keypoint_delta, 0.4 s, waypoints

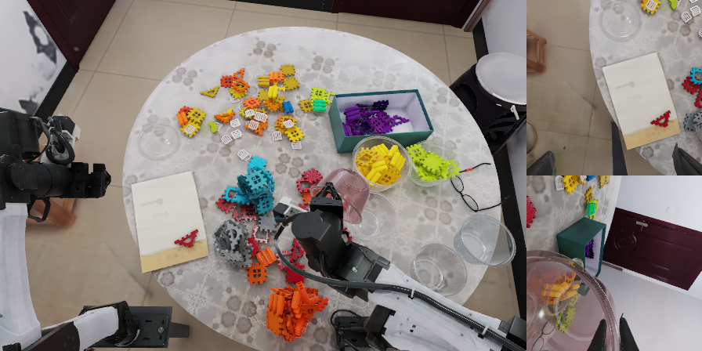R 165 675 302, 20 28 94, -19 -93 31, 8. L -354 613 292, 2 89 45, 100 -2 -1, 92. Camera 927, 2 90 44, 100 -2 0

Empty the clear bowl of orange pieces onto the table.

R555469517482525489497542487 L500500500500500500500500500
